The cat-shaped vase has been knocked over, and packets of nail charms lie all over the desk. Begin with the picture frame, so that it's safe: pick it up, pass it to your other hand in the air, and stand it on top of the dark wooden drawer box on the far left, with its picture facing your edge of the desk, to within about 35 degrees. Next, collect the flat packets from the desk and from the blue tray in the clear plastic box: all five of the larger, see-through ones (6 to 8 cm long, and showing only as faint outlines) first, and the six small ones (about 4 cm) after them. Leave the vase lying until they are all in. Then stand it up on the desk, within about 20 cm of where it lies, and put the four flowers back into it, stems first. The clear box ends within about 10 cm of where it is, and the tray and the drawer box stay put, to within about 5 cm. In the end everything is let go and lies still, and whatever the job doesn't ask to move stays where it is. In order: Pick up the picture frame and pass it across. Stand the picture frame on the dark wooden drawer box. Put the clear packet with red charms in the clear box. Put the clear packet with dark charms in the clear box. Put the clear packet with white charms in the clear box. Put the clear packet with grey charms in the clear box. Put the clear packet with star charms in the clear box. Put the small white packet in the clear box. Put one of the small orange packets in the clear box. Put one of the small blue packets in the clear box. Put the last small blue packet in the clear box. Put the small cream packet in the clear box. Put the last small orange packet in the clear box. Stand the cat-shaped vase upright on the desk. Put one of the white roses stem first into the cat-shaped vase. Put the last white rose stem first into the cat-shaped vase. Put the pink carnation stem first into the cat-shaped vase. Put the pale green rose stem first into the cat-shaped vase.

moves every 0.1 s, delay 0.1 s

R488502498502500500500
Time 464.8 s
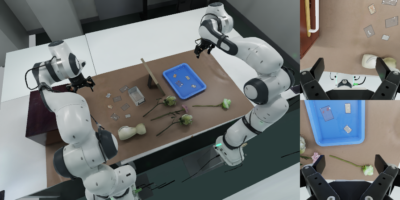C559 R590707466507599492590497543088e632648362 L401707384507599486589500546088e443649285

R476504496504499499500
R454508492508499499493
R438512488511498498493
R428515485514498497490
R426516483515498496500
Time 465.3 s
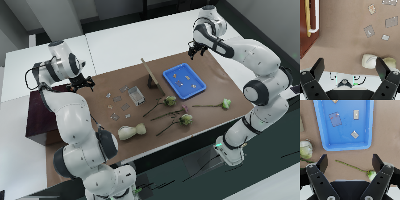C559 R576709464507600498590495544081e630648361 L401707384507599486589500546088e443649285

R428516483516498496493
R430515485516498496500
R430516488516498497492
R429518490516499497500
R427520492515499497493
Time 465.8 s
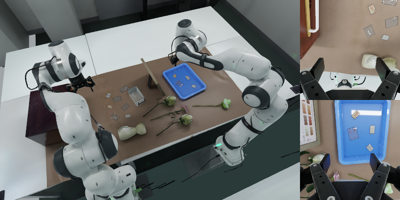C559 R547714455510598517587483546071e624649359 L401707384507599486589500546088e443649285

R425521493515498497500
R422519495515498498494
R420517497515498498500
R420516498515499499500
R420516498514499499500
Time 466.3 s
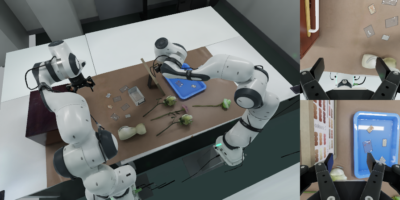C559 R520722448513593534585472545063e614653362 L401707384507599486589500546088e443649285

R432514501512499499500
R444510503510499500500
R466504507507501500500
R483498509504502500500
R494493510503502500500
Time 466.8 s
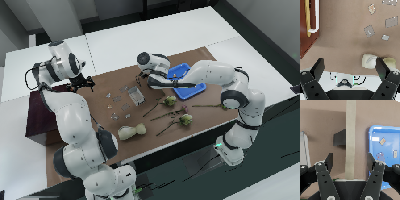C559 R498729444512588545583466544063e601660366 L401707384507599486589500546088e443649285

R498492509
R499493508
R499495507
R499497505
R498499503
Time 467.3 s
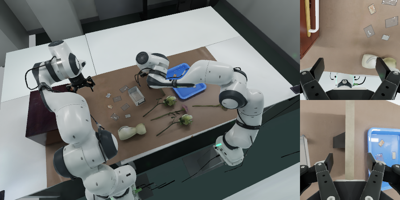C559 R498727446512587547584465542063e599661366 L401707384507599486589500546088e443649285

R498501502
R498501500
hold
hold
hold
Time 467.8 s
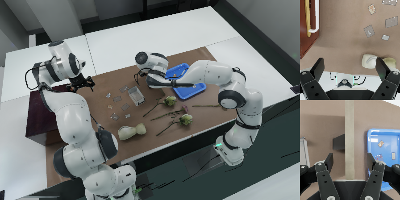C559 R497727447513587548584465541063e599662367 L401707384507599486589500546088e443649285

hold
hold
hold
hold
hold
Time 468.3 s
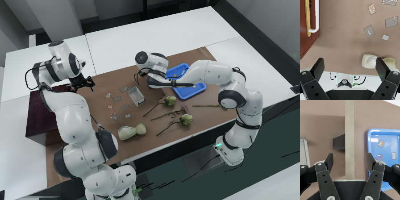C559 R497727447513587547584465541063e599662367 L401707384507599486589500546088e443649285

hold
R502508504
R503517509
R504526513
R504534517
R504536517
R504535516
R503524511
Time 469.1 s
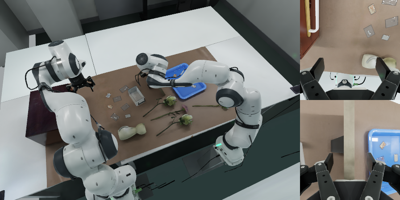C559 R498735451514587547584465541063e598664369 L401707384507599486589500546088e443649285

R502513505
R501505502
hold
R501501500501499501460
R501501500501499501460
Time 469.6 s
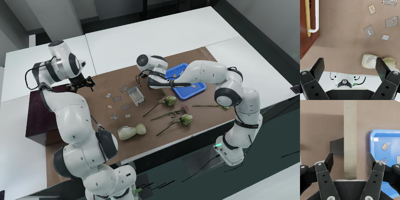C559 R499740454514588546584465542063e597665371 L401707384507599486589500546088e443649285

R502501500501499501460
R503501499501500500460
R504500498501500500472
R503498496501500500480
R503498496500500500480
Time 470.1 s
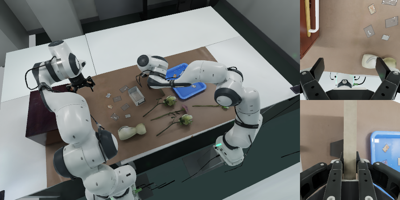C559 R498741454512587547584465542021e597665371 L401707384507599486589500546088e443649285

R502498497500500499480
R502498498
R501498499
hold
hold
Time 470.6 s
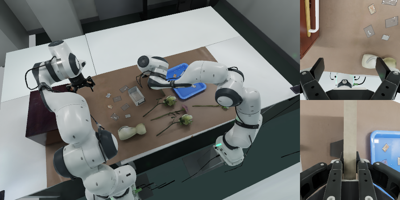C559 R499740454512587548584465542021e598664370 L401707384507599486589500546088e443649285

R501484500 L509494502502508501500
R501470500 L517488504505517503500
R500451500 L530479507508529505494
R497435501 L539470507511537507494
R493427493499492501490 L544466504513542508490
R491428484498486501490 L545466501514544509500
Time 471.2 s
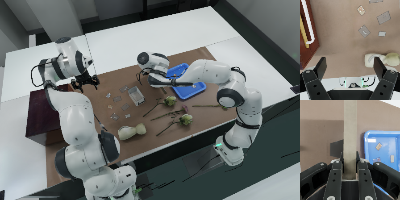C559 R501730453514586549584463540021e599662368 L409702389503600492598499520081e446648283

R489441466497475501490 L545470499514545509493
R489452452496466501490 L545474499514545508500
R491466443496460501490 L547479500514544507494
R495475439497457501490 L550483502514544505500
R500482441498456501490 L554488504514544503494
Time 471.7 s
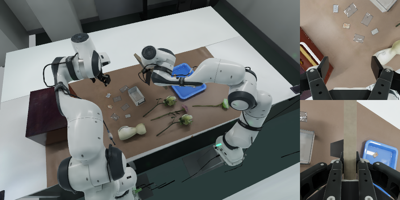C559 R496711440498587550566464566021e608655360 L428691394495599510593508465073e452646271

R501486443499455501490 L558491505515545500500
R501489446499455501490 L562495505515545498494
R500490448500456501490 L563498505515545497500
R498490455500461502490 L565501504514544495495
R497489461500465503490 L566503505514544494500
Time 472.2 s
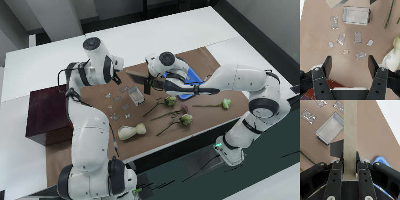C559 R496709418474588539521466592021e623647349 L450688400506596527559518422065e454646264

R496488476500476503490 L567505506514544493500
R495487488501486504490 L567506507514544492500
R493486496501493504490 L557505506512537493500
R491486499500495504490 L547504506511531494500
R490486500500496504490 L529502506507520496500
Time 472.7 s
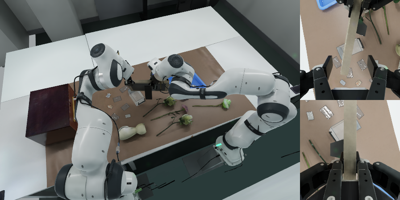C559 R497710410467589532500466594021e629645344 L475690403530590532513529405063e452646263

R490485500500496504490 L516501505505511497500
R492486501500497504490 L507499503503505498500
R495488502 L504497502502503498500
R497492502 L503497502502502498500
R497496502 L503497502502502498500
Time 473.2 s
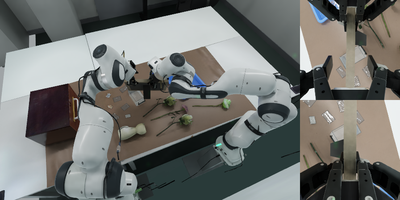C559 R495707410463587531498466594021e630645343 L479691404535588531502532405063e452646264

R498499501 L503497502502501498500
R498501501 L502498501
R498502501
R498502501
R498502501
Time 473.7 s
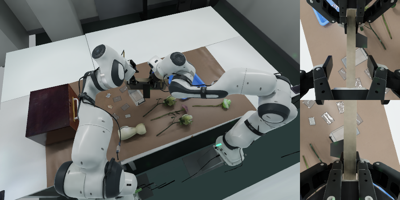C559 R495706410462587531498466594021e630645343 L480690405537587532501534406063e451646264

R498502500
R498502500
R498502500
R498502500
R498502501
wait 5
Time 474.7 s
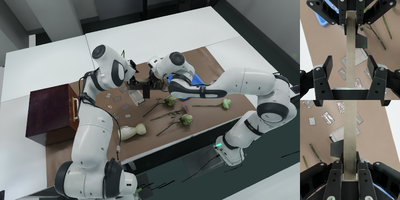C559 R494706410462587531498466594021e629645344 L480690405537587532502534406063e451646264

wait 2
L503507501
L506514504
L510522507
L512527509
L514529511
L514530513
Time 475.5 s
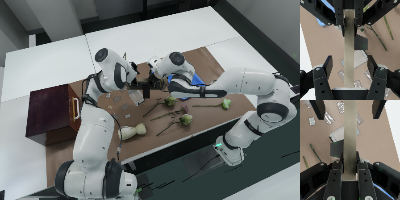C559 R494706410462587531498466594021e629645344 L482695406537587533502534406063e452646264

L514529514
L513527515
L510519512
L506511509
L504505507
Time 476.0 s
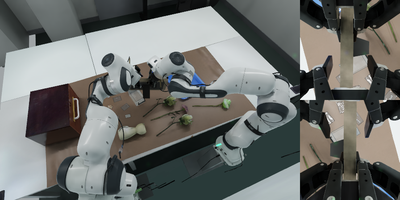C559 R494706410462587531498466594021e629645344 L486705408537587533502534406063e452646267

L503501506
L503501505500501500460
L503501505500501500460
L503501505499501500460
L502501505499500500460
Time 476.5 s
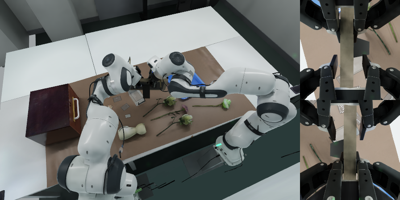C559 R494706410462587531498466594021e629645344 L486705409537587532501534406039e452646268

L501500505499500500469
L501500503499500500479
L500500502499500500479
L500500501499500500479
hold
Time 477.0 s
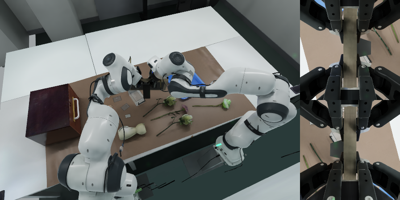C559 R495706410463588531498466594021e629645344 L487705410537587533501535406021e452646269

R499498499
R499498498
R499498498
R499499498
R499499498
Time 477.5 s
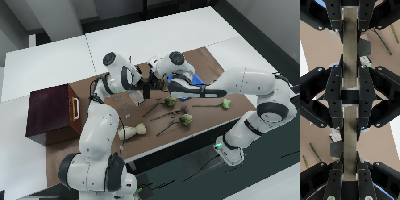C559 R495706411463588531498466594021e629645344 L487705410537587532501534406021e452646269

R499499498
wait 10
R500499499500500500535
R500499499500500500535
R500499499500500500535
R506505501499501498523 L500497500
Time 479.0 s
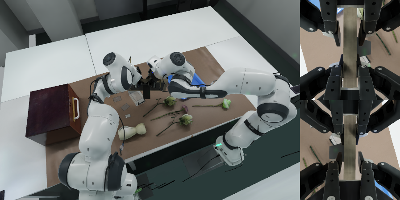C559 R493704409460586531498465594039e629645344 L487707410537588531501533405021e453646270

R508511507498502497510 L499491501
R509514509498502496500 L499489501
R507513508498502497500 L499489500
R504510506 L499490499
R500507504 L499493498
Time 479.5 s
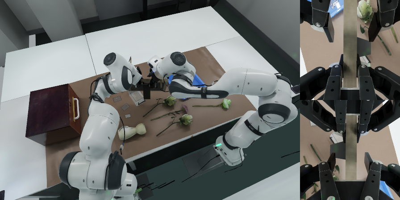C559 R495705409462587531498465594055e630645343 L487707411537588531501533406021e453646270

R498504502 L499496498
R497502501 L499499498
R497500500 L499502498
R501489497 L499503498
R504479493 L499503498
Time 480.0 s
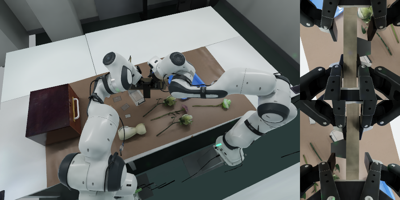C559 R495707410463588531498466594055e630645343 L487705410537587532501534406021e453646269

R510465488 L499503498
R516454482 L499503499
R519453479 L488495495500491500490
R519456478 L477486491500482500490
R515470482 L463476485500471501490
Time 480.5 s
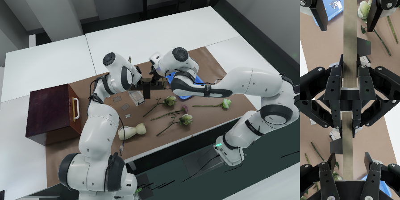C559 R498696408463587532499465594055e632645341 L486705410537587533506533406021e453646268

R509483486 L453469479501464502490
R505492489 L449465475501461503490
R503496491 L448465473502459503490
R503497491 L448467474502459503490
R502497491 L448469475501459503490
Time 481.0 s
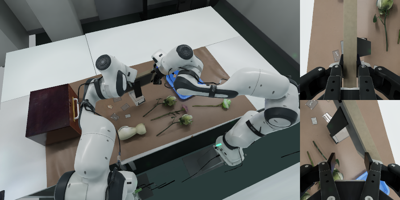C559 R500691407463587533500465594055e635645339 L471694405521588544543532416021e454647256

R503496493 L447471477500459503490
R503496495 L446472478500459503490
R504496497 L444473480500458503490
R503497499 L443473481499458503490
R502499500 L441474483499458503490
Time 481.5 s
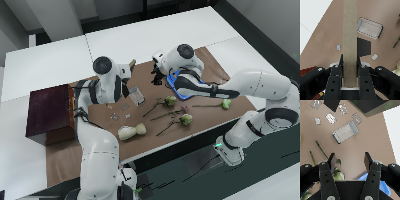C559 R501690404462587531498466594055e635644338 L450683394493587548584532455021e462649245

R501501501 L439474484499458504490
R501503501 L437476486499458504490
R500503501 L436478487499459504490
R500503501 L435481488499459503490
R500502500 L434483490499459503490
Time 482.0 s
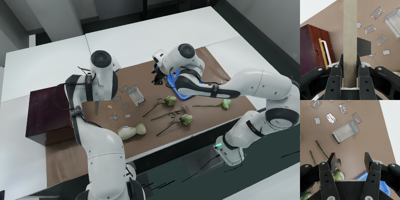C559 R501690404462587531498466594055e636644338 L429677386468588536595532505021e469650247

L431488494498459502490
L429491497498459502490
L426494500498459502490
L424496501498459502490
L423497500498459501490
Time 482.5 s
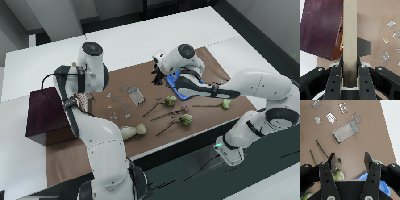C559 R501690404463588531498466594055e636644338 L406675378454587514578533553021e470649257

L421497499498459501490
L418498497498459500490
L415499496498459500490
L411501494498460500490
L408503493498460500490
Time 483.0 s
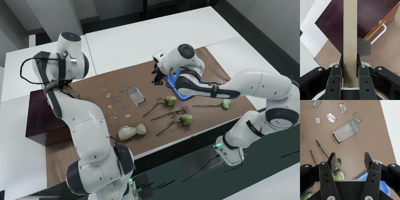C559 R501690404463588531498466594055e636644338 L379676372453587487539533586021e456647274

L407506493498462500490
L407508492499463499490
L420508494499470499490
L433507496499476498490
L457504500499485499490
